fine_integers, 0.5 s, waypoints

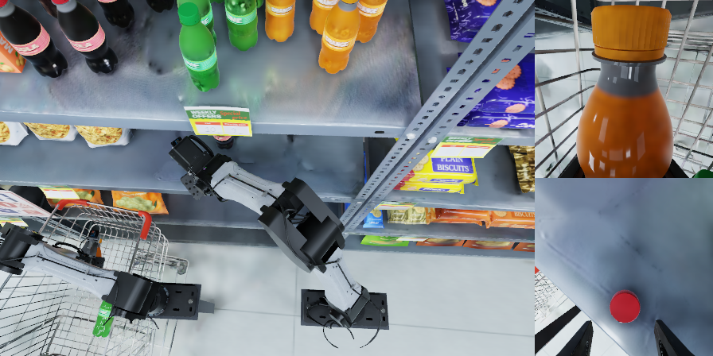R 313 150 38, 32 31 -89, 68 -73 -1, 54. L 114 578 -324, 13 32 -94, -6 -94 -33, 53. Camera -29 -44 910, 37 2 -93, 4 -100 0
31326,15027,3767,-26965,-10629,-6354,5370,11384,57803,-32371,-28021,1098,-1690,5262

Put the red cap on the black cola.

31821,15401,3795,-26851,-10681,-6653,5372,10611,56545,-33122,-28486,881,-1475,3994
